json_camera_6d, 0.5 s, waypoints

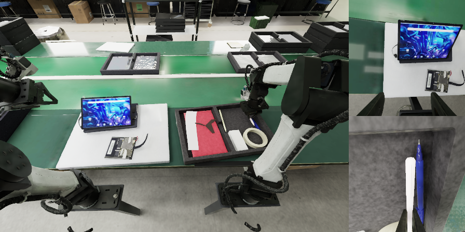R 377 1 686, 21 61 76, 97 -20 -11, 7. L -422 -44 448, 10 21 97, 98 -17 -6, 60. Camera 588, 0 -62 -78
{"right": {"position": [0.377, 0.001, 0.686], "rotation": [-0.088, -0.767, 0.635, 0.974, -0.201, -0.108], "gripper": 0.007}, "left": {"position": [-0.422, -0.044, 0.448], "rotation": [-0.156, -0.963, 0.221, 0.983, -0.173, -0.061], "gripper": 0.060}}

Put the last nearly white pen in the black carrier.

{"right": {"position": [0.381, 0.013, 0.702], "rotation": [-0.100, -0.775, 0.625, 0.972, -0.210, -0.105], "gripper": 0.000}, "left": {"position": [-0.422, -0.043, 0.449], "rotation": [-0.156, -0.963, 0.220, 0.983, -0.174, -0.061], "gripper": 0.060}}
